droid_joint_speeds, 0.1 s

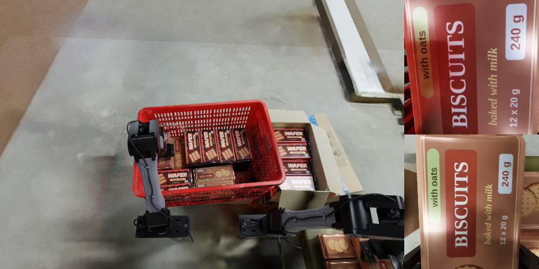R joints -99 114 79 -51 20 78, -113 -566 579, -34 -1 -94, -4 100 0, 91. L joints 7 136 57 7 -1 1, 387 257 390, 31 6 -95, 10 -99 -3, 77. Camera -104 46 1480, 48 0 -88, -1 -100 0

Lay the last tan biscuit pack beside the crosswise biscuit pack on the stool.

[0.00, -0.11, 0.30, -0.39, 0.00, 0.00, 0.00, -0.02, -0.25, -0.07, -0.18, -0.01, -0.02, 0.21]
